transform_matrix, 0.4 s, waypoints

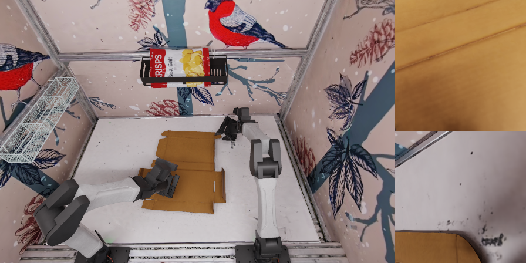R 563 -187 30, 51 51 -69, -10 -76 -64, 53. L 267 78 15, 55 -26 -79, -43 -90 1, 60. Camera -127 -76 887, 65 1 -76, 0 -100 -2
right matrix: 0.852 -0.102 0.514 0.563 -0.399 -0.761 0.512 -0.187 0.339 -0.641 -0.689 0.030; gripper: 0.053
left matrix: 0.719 -0.427 0.548 0.267 -0.335 -0.904 -0.264 0.078 0.609 0.006 -0.793 0.015; gripper: 0.060

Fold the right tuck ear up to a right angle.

right matrix: 0.796 -0.073 0.600 0.577 -0.432 -0.764 0.479 -0.195 0.424 -0.641 -0.640 0.031; gripper: 0.054
left matrix: 0.732 -0.435 0.524 0.261 -0.351 -0.901 -0.256 0.083 0.584 0.003 -0.812 0.010
